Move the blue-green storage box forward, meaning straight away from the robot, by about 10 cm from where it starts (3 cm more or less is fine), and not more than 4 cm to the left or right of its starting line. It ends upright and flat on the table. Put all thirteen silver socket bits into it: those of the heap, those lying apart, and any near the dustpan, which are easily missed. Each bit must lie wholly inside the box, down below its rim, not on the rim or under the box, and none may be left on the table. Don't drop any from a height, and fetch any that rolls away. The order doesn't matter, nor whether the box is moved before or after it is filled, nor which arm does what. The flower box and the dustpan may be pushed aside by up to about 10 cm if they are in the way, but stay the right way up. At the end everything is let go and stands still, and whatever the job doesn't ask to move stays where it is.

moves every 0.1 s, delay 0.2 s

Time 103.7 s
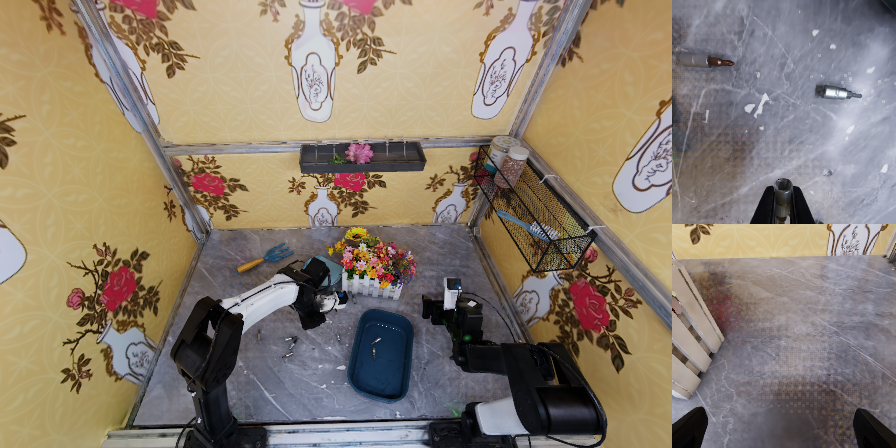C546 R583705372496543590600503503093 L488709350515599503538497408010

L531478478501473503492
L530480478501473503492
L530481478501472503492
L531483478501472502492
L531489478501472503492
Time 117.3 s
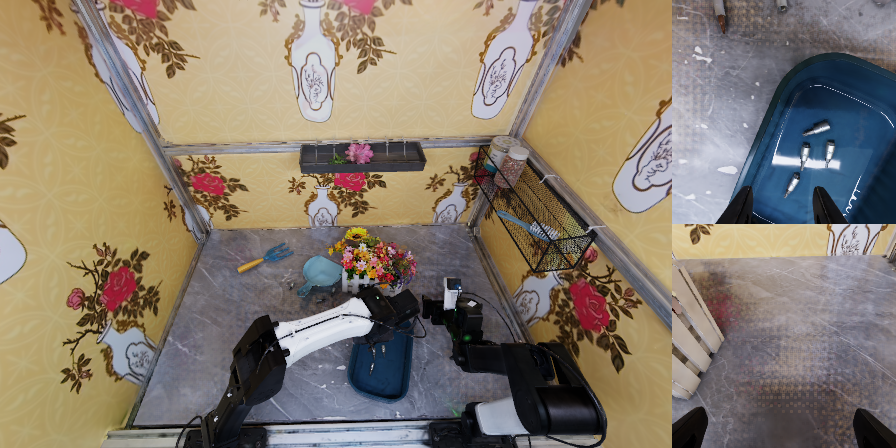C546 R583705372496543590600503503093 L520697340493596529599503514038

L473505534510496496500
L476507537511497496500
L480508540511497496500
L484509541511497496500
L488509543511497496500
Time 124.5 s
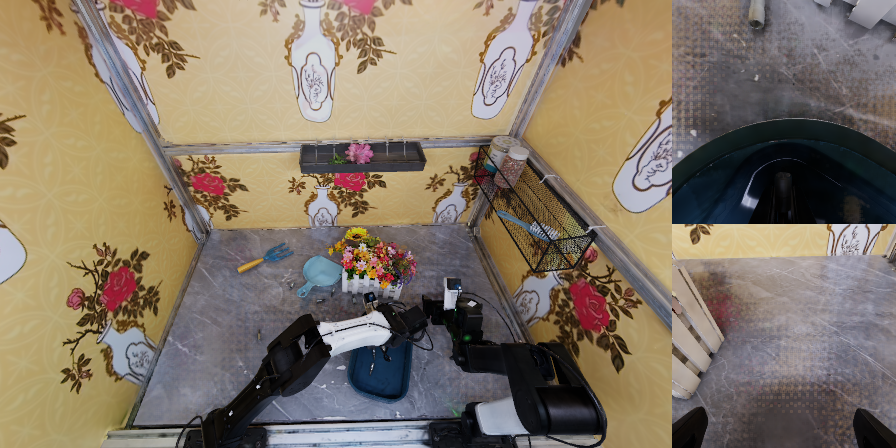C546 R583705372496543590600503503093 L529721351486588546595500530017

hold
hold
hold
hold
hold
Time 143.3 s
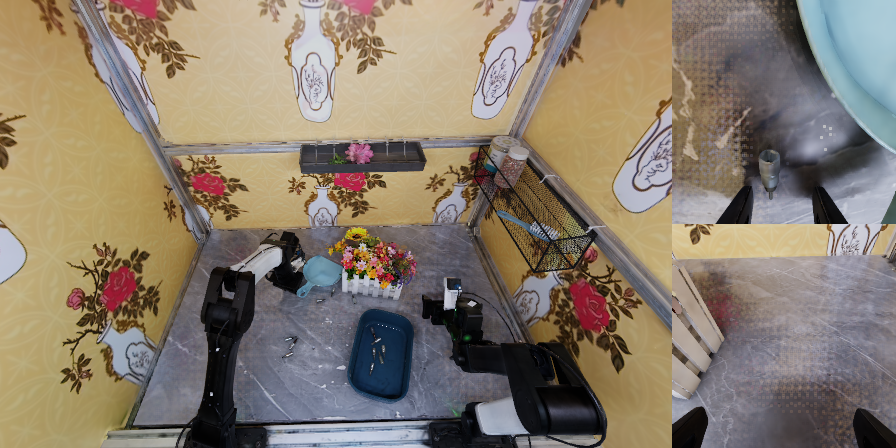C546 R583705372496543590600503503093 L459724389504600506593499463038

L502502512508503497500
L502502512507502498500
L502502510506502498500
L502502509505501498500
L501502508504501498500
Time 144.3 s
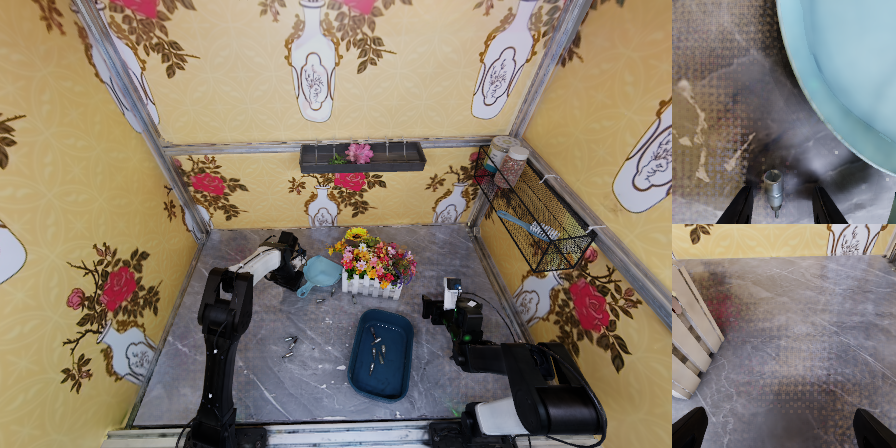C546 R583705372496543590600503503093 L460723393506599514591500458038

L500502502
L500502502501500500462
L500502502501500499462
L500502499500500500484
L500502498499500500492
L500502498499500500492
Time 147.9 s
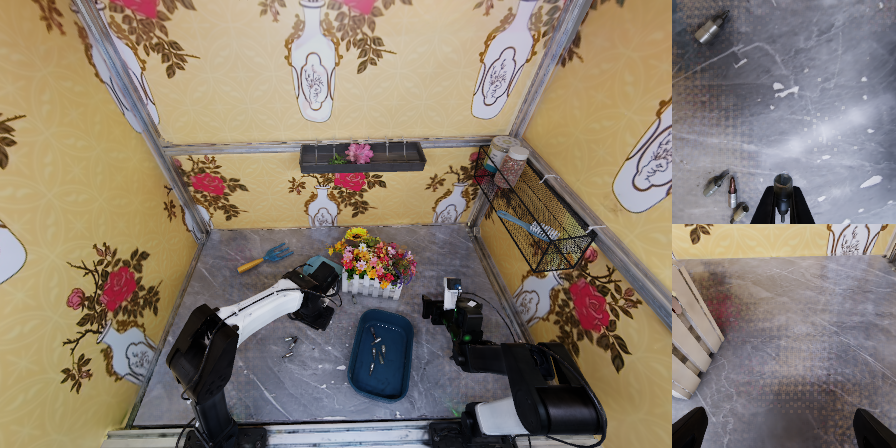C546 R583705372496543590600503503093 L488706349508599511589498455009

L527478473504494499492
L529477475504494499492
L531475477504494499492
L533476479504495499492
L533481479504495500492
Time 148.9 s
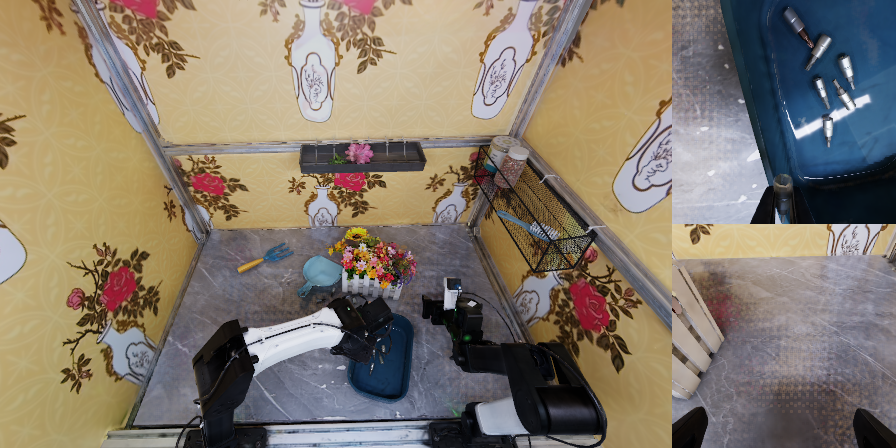C546 R583705372496543590600503503093 L516702327509599512589498455009

L531507485503496500492
L526514489503496500492
L522516494504496499492
L519509499505496498492
L516506502505497497492
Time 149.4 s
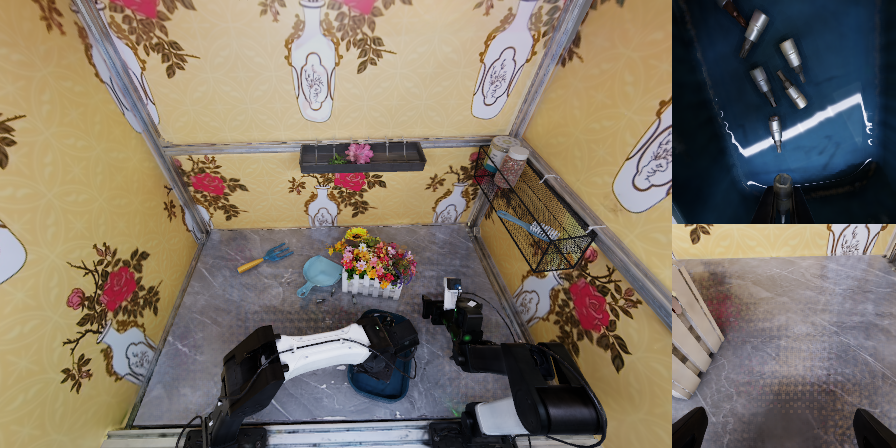C546 R583705372496543590600503503093 L527712319505599510590500456009

L513504502505497497492
L510506502505498497492
L507507501504498499492
L504506500504498500492
L504504502504498500492
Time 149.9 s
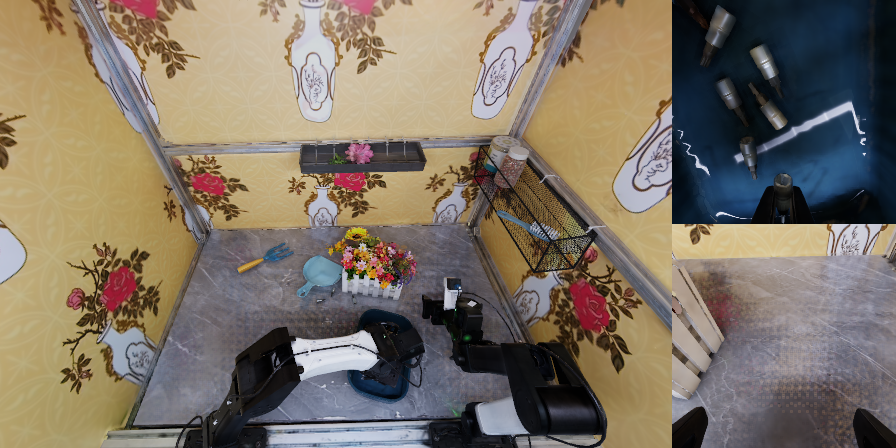C546 R583705372496543590600503503093 L531717319507599512591498458009

L502503502504499500492
L502503502503499500492
L501504502503499501492
L502504502503499501492
L501501502503499501516
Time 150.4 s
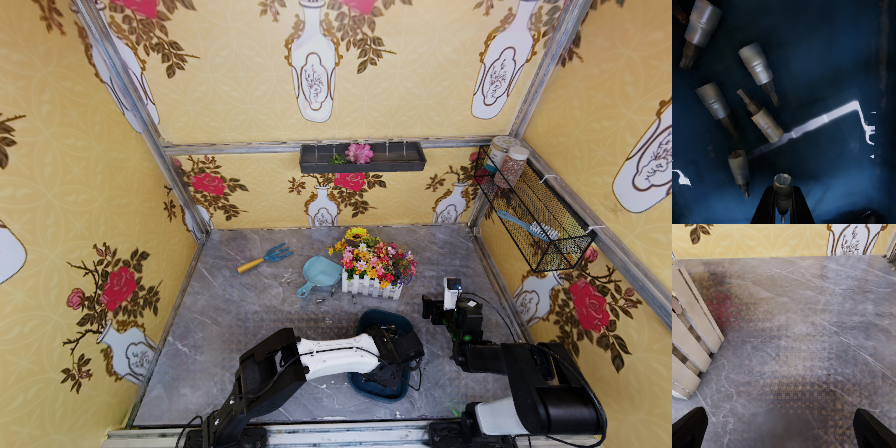C546 R583705372496543590600503503093 L531720319508599512591498458009

L500498502503499501516
L500496501503499501513
L500496501503499501500
L500496501503499501500
L499496501503499501500
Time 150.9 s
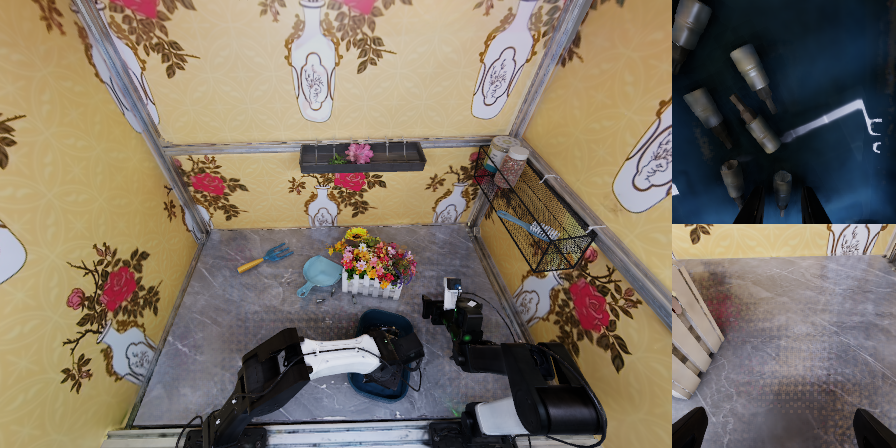C546 R583705372496543590600503503093 L532722319508599512591498458024

L499496501503499501500
L500496500
L500496500
L501496500
L501496501
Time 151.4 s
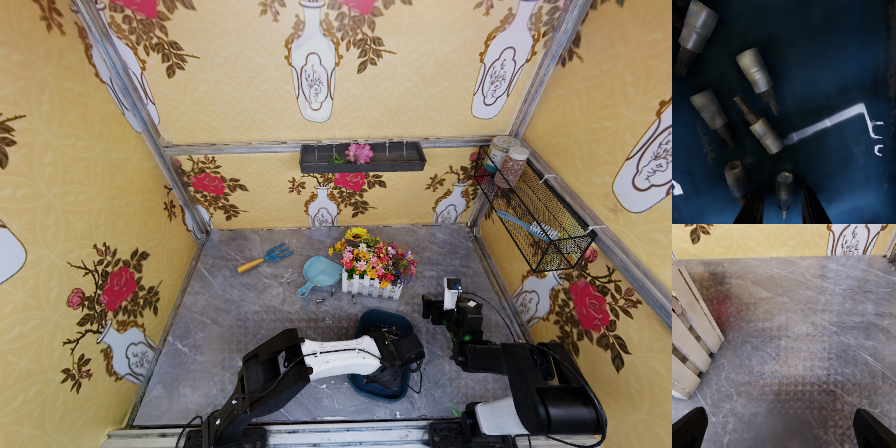C546 R583705372496543590600503503093 L532722320507599515591500459024

L501496500
L501497500
L502496500
L502496500
L503496501
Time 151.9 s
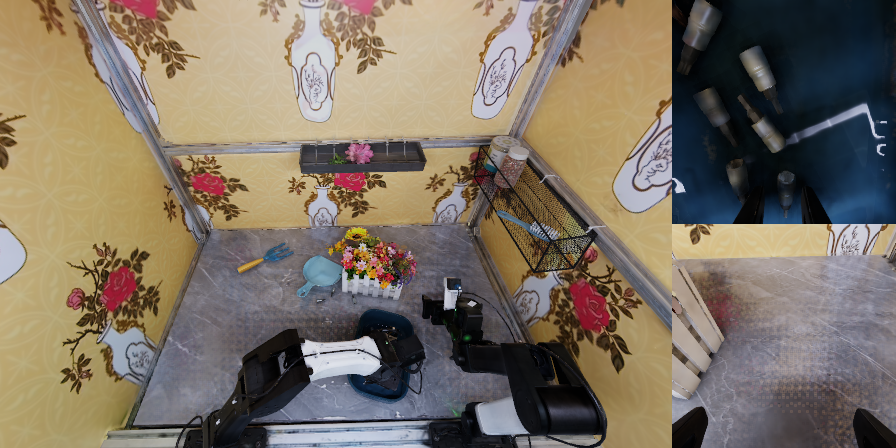C546 R583705372496543590600503503093 L531722320506599515591501459024

L502497501
L501498500
hold
hold
L498481499
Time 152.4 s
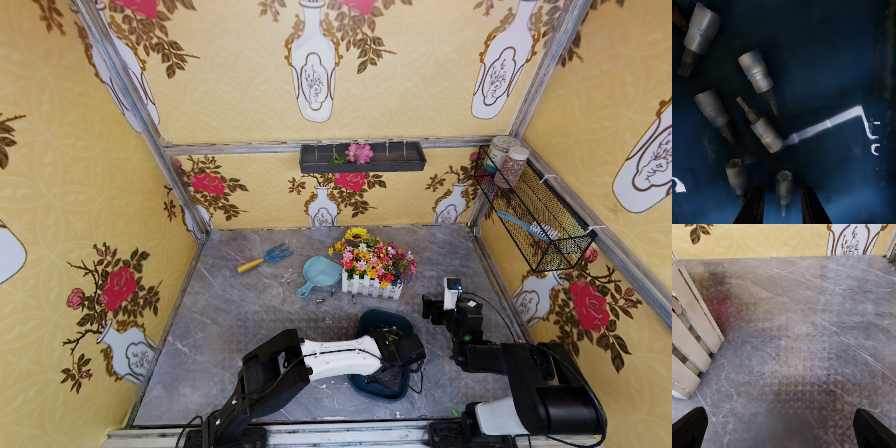C546 R583705372496543590600503503093 L532721320507599515591500459024

L496464498500501499500
L488450500500502499500
L480442502500503498500
L469452504500504499519
L461466506499504501519
L453482508498504503510
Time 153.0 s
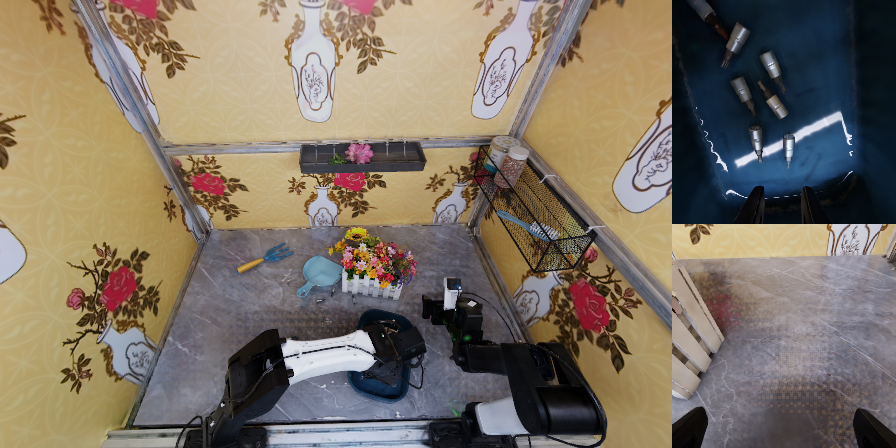C546 R583705372496543590600503503093 L529705319510598517590498457032

L449493508498504505500
L450499506497505504500
L452499506498506502500
L454501506498506501500
L455502507499507500500
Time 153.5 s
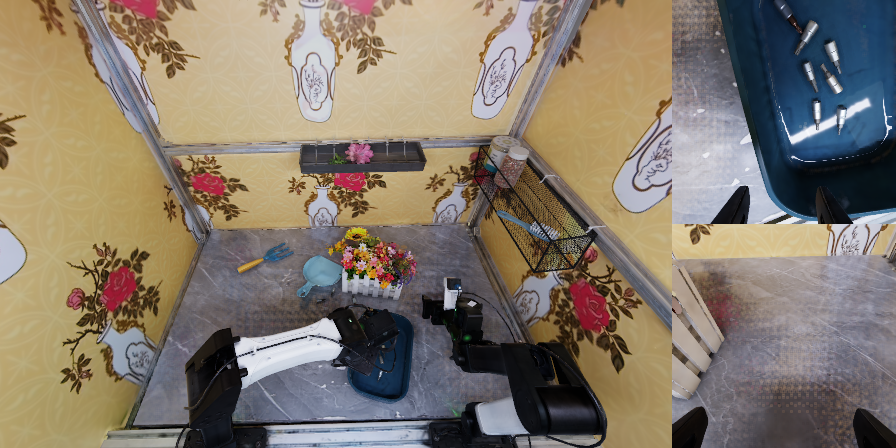C546 R583705372496543590600503503093 L513699323508598517590500456042

L457504507499507500500
L459506508499507499500
L461507509499507498500
L461508509499507498500
L462510508499507498500
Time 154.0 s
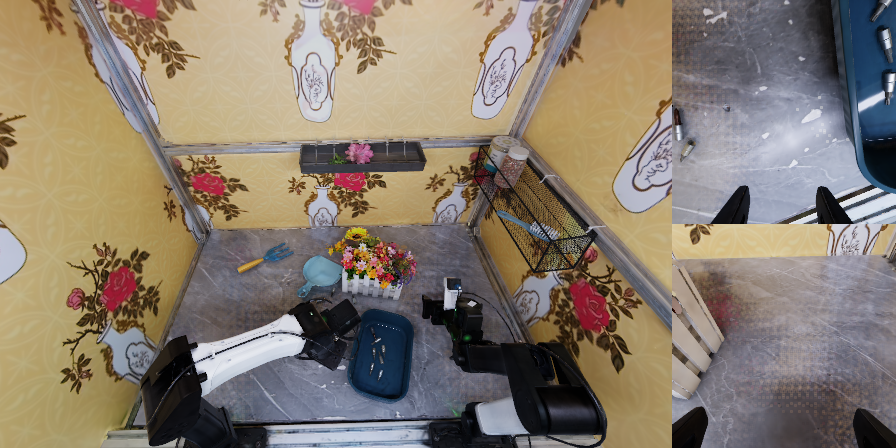C546 R583705372496543590600503503093 L492699326506599515588502453042

L462511508500508498500
L463514507500508498500
L463515508500508498500
L467518508500508498500
L472520507500508497500
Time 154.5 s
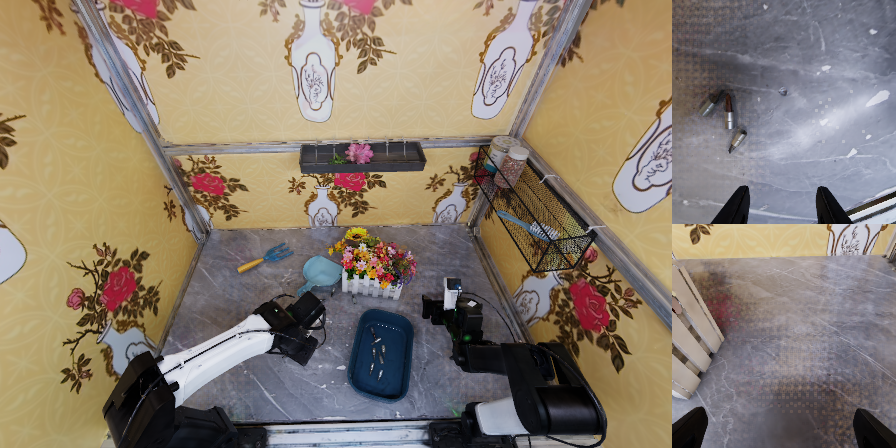C546 R583705372496543590600503503093 L474702329506599515587502450042

L481518505500508497500
L489518504501507497500
L495517504501507496500
L496518503501505496500
L496516503501504497500
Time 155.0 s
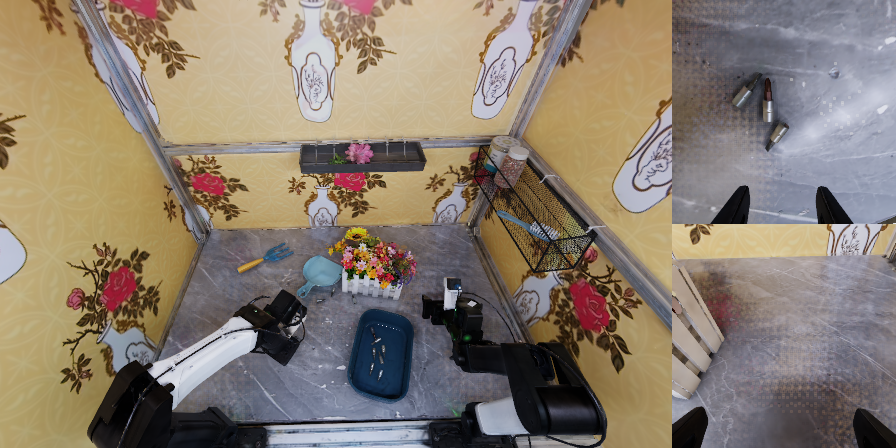C546 R583705372496543590600503503093 L464708330506599513585502447042

L498513503501503497500
L501512503501503497500
L502513502500502497500
L502515501499502497500
L501516500499502498500
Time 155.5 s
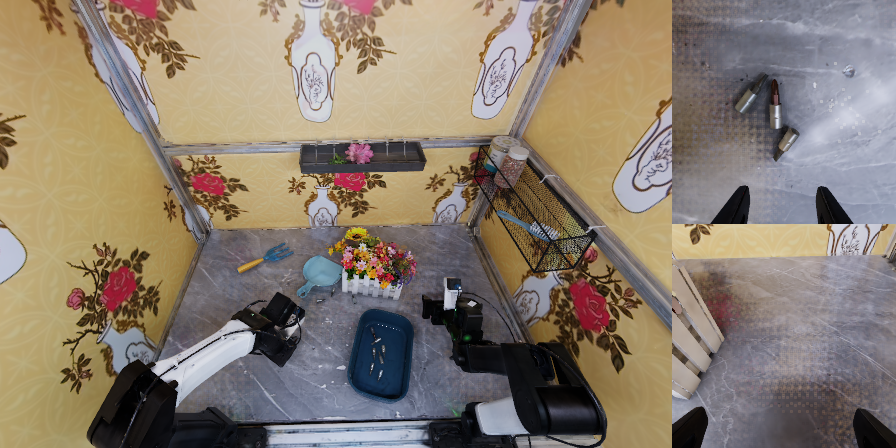C546 R583705372496543590600503503093 L462712331507599515583502444042

L501517499498501498500
L501513499
L501510499
L501509499
L501508498
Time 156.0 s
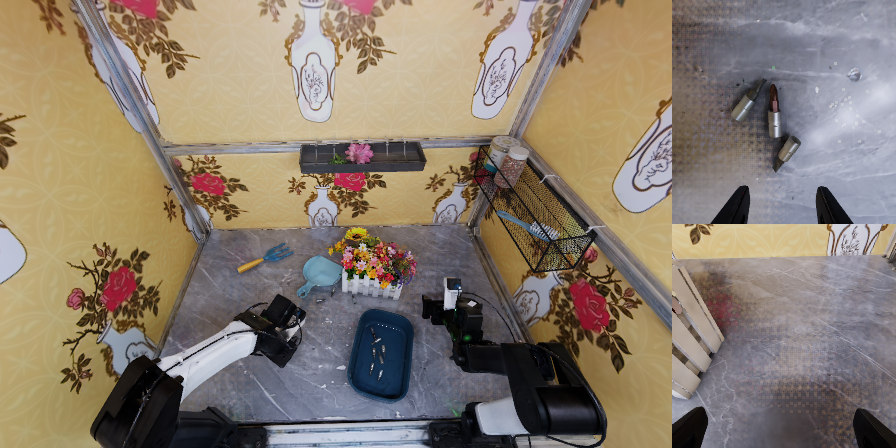C546 R583705372496543590600503503093 L462714332508598516583502444042

L500508498
L500509497498501498500
L500508497
L501504498
hold
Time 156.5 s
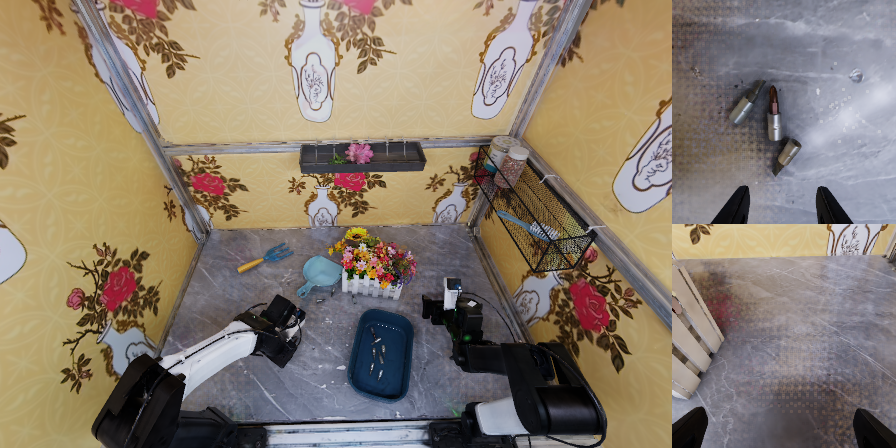C546 R583705372496543590600503503093 L462716331509599514583501444042

hold
hold
hold
hold
L500505501500505501500
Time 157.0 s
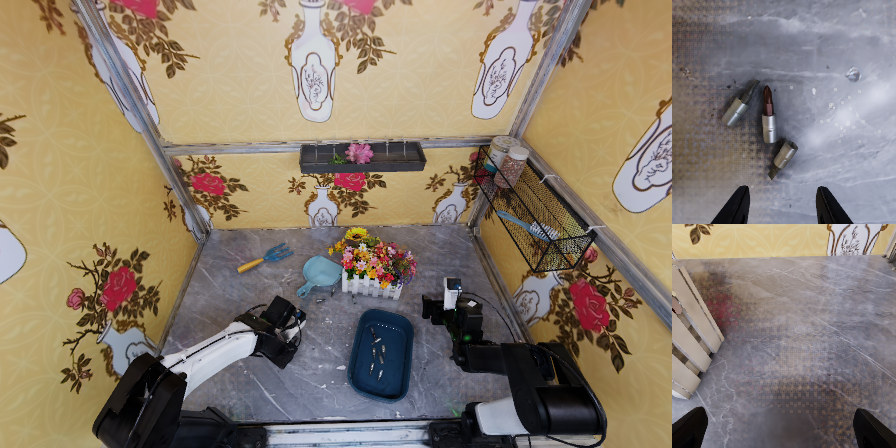C546 R583705372496543590600503503093 L463716331510598514582500443042

L500510502500511501500
L500510501500510501500
L501510501500509500500
L502508502501507499500
L503509503501506499500
L502509502500506500500
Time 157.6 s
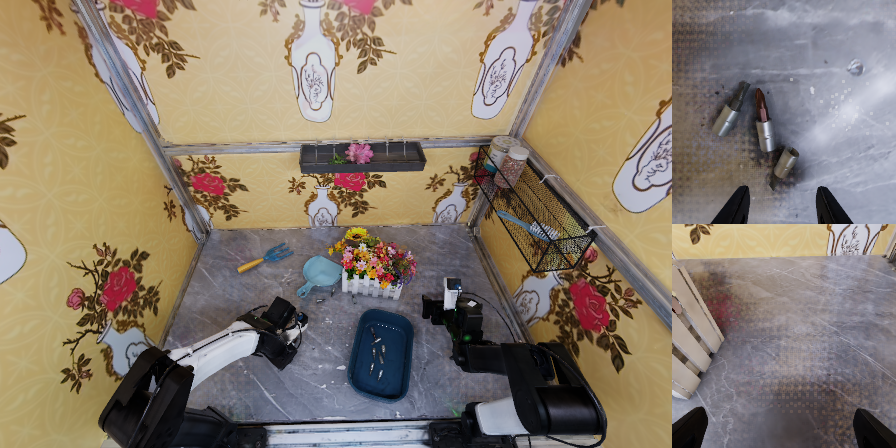C546 R583705372496543590600503503093 L463720332511599513576500435042

L503509502500504500500
L503509502501503500500
L502507501
L502504501
L502502501
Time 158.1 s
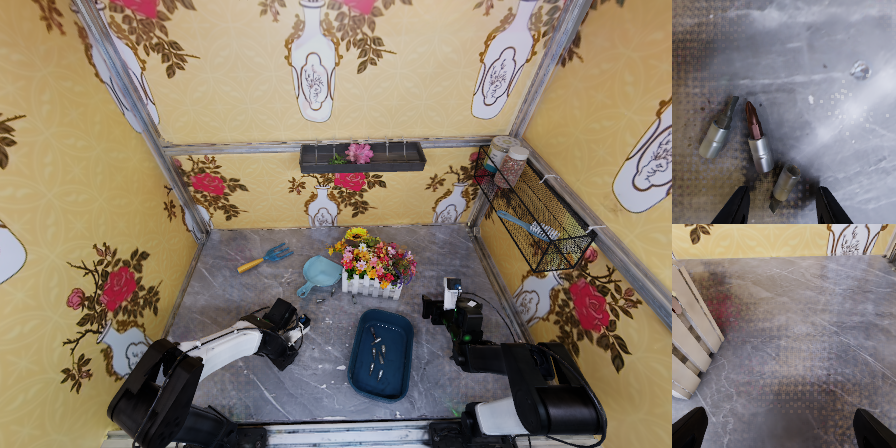C546 R583705372496543590600503503093 L463723332511599512573500432042

hold
hold
L500501499
L500501498
L500501498
